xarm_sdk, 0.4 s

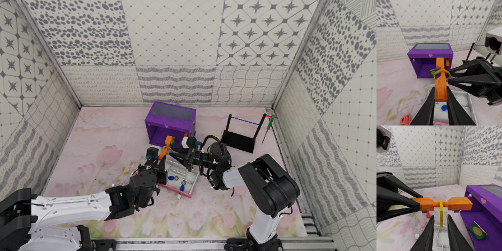R 310 -6 191, 29 96 0, 96 -29 -1, 24. L 270 40 210, 93 -26 -24, -27 -96 0, 21. Camera -117 -56 884, 63 -1 -78, -1 -100 1
right.set_servo_cartesian([309.8, -5.5, 191.0, -73.7, -89.5, -33.0])
right.set_gripper_position(213)
left.set_servo_cartesian([270.0, 39.9, 209.9, 179.3, -75.9, -15.0])
left.set_gripper_position(186)

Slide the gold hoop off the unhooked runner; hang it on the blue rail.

right.set_servo_cartesian([309.9, -6.3, 186.8, -136.0, -89.0, 29.1])
right.set_gripper_position(212)
left.set_servo_cartesian([270.1, 40.1, 210.0, 179.3, -75.9, -15.0])
left.set_gripper_position(0)
